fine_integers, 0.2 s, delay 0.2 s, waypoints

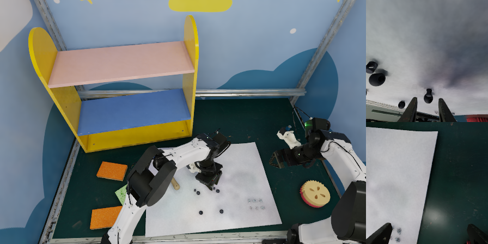R 293 -323 118, 27 25 -93, 26 -95 -18, 92. L 235 -50 33, -26 -26 -93, 76 -65 -3, 29. Camera -123 97 875, 64 -3 -77, -3 -100 2
29341,-32301,11817,-28682,-3362,-4455,9161,23508,-4998,3339,26936,12381,-5231,2882

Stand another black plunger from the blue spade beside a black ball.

29331,-32322,11829,-28710,-3249,-4460,9216,27503,1944,8818,29103,10535,1562,2908
